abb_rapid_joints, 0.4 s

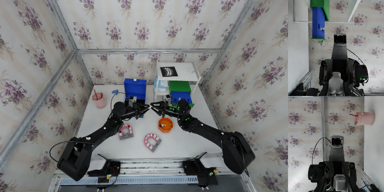R joints 31 80 43 34 -37 89, 300 -3 272, 37 93 -4, -2 -3 -100, 30. L joints -27 77 39 36 43 -91, 292 28 267, 36 -93 -2, 3 -1 100, 19. Camera -119 65 882, 63 -2 -77, -1 -100 1
T_ROB_R: MoveAbsJ [30.7,79.7,43.3,34.1,-37.5,89.0], vmax, fine, tool0;
T_ROB_R: g_MoveTo 30.2;
T_ROB_L: MoveAbsJ [-26.5,76.6,38.7,36.3,42.6,-91.2], vmax, fine, tool0;
T_ROB_L: g_MoveTo 18.6;

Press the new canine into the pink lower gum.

T_ROB_R: MoveAbsJ [26.0,70.6,41.6,23.1,-37.4,83.8], vmax, fine, tool0;
T_ROB_R: g_MoveTo 30.4;
T_ROB_L: MoveAbsJ [-25.2,74.6,37.6,35.2,43.4,-90.4], vmax, fine, tool0;
T_ROB_L: g_MoveTo 14.2;
